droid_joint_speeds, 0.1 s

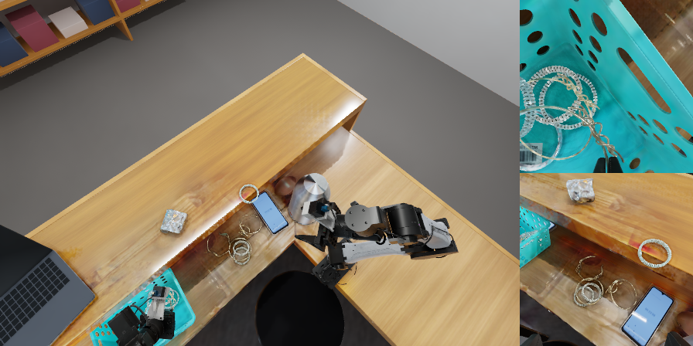R joints 50 44 86 -74 15 9, 146 -204 386, 72 47 -52, 54 -84 -1, 79. L joints 0 74 50 -50 22 41, 258 245 104, 25 -37 -90, -72 -69 9, 4. Camera 68 21 1092, 34 -30 -89, -67 -75 0

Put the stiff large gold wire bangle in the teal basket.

[0.00, 0.00, 0.00, 0.00, 0.00, 0.00, 0.16, -0.01, 0.12, -0.04, 0.11, 0.01, 0.00, 1.00]
